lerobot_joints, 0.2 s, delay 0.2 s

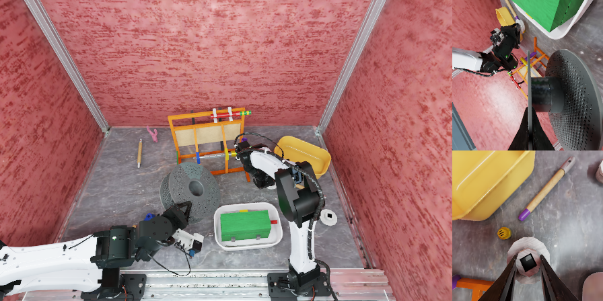R joints 22 116 83 -60 33 102, 374 -253 66, 18 -53 -83, -98 -20 -8, 34. L joints -77 53 39 -15 -43 102, 181 53 235, 81 -46 -36, -1 62 -79, 3. Camera -131 -60 883, 63 -1 -77, -1 -100 0
{"right_j1.pos": 22.0, "right_j2.pos": 115.7, "right_j3.pos": 83.2, "right_j4.pos": -59.6, "right_j5.pos": 33.2, "right_j6.pos": 102.4, "right_grip.pos": 37, "left_j1.pos": -76.6, "left_j2.pos": 53.4, "left_j3.pos": 39.2, "left_j4.pos": -14.8, "left_j5.pos": -42.9, "left_j6.pos": 101.7, "left_grip.pos": 4}

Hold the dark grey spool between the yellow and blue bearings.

{"right_j1.pos": 22.1, "right_j2.pos": 118.4, "right_j3.pos": 81.6, "right_j4.pos": -61.7, "right_j5.pos": 36.1, "right_j6.pos": 102.3, "right_grip.pos": 21, "left_j1.pos": -77.3, "left_j2.pos": 54.2, "left_j3.pos": 39.6, "left_j4.pos": -15.3, "left_j5.pos": -47.9, "left_j6.pos": 101.4, "left_grip.pos": 0}
